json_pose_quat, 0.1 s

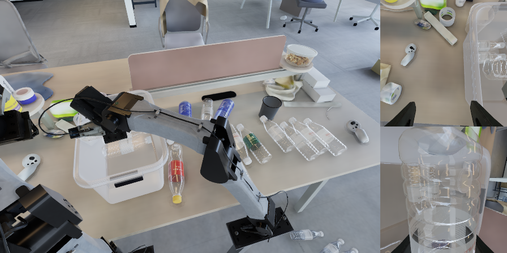R 378 187 239, 66 22 -71, 72 6 69, 57. L 305 387 339, 54 3 -84, 6 -100 0, 70. Camera -115 45 719, 65 -18 -74, -26 -97 0
{"right": {"position": [0.378, 0.187, 0.239], "rotation": [0.195, 0.603, 0.702, 0.324], "gripper": 0.057}, "left": {"position": [0.305, 0.387, 0.339], "rotation": [0.007, -0.959, -0.031, -0.283], "gripper": 0.070}}

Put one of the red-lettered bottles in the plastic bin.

{"right": {"position": [0.367, 0.188, 0.160], "rotation": [0.106, 0.610, 0.736, 0.275], "gripper": 0.050}, "left": {"rotation": [0.007, -0.958, -0.030, -0.284]}}
